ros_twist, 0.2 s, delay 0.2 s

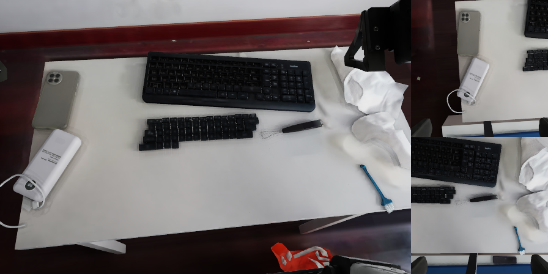R 288 -278 317, 38 2 -92, 0 -100 -3, 94. L 290 255 325, 41 -3 -91, -4 -100 2, 94. Camera 55 -2 608, 42 -8 -90, -10 -99 4

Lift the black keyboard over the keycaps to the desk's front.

right_twist: {linear: {x: 0.070, y: -0.012, z: -0.094}, angular: {x: 0.11, y: 0.13, z: 0.00}}
right_gripper: {position: 0.094}
left_twist: {linear: {x: 0.079, y: -0.083, z: -0.098}, angular: {x: -0.10, y: 0.09, z: -0.09}}
left_gripper: {position: 0.094}
